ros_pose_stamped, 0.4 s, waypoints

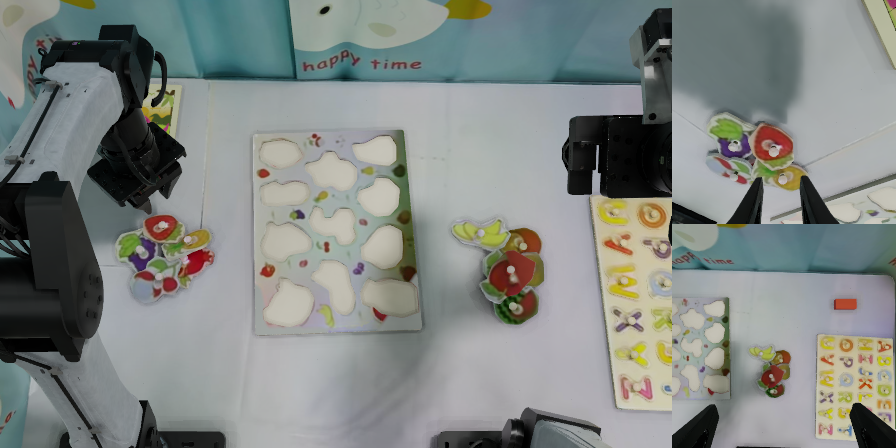R 275 -271 309, 47 2 -88, 2 -100 -1, 95. L 325 232 64, -17 0 -99, 72 -68 -12, 29. Camera 9 -1 868, 33 0 -94, 0 -100 0
right_pose: {position: {x: 0.2751, y: -0.2707, z: 0.3090}, orientation: {x: -0.971, y: -0.011, z: -0.240, w: 0.008}}
right_gripper: {position: 0.0946}
left_pose: {position: {x: 0.3247, y: 0.2319, z: 0.0637}, orientation: {x: -0.913, y: -0.398, z: 0.080, w: 0.032}}
left_gripper: {position: 0.0287}

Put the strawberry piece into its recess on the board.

left_pose: {position: {x: 0.3151, y: 0.2310, z: 0.0514}, orientation: {x: -0.907, y: -0.406, z: 0.101, w: 0.048}}
left_gripper: {position: 0.0281}
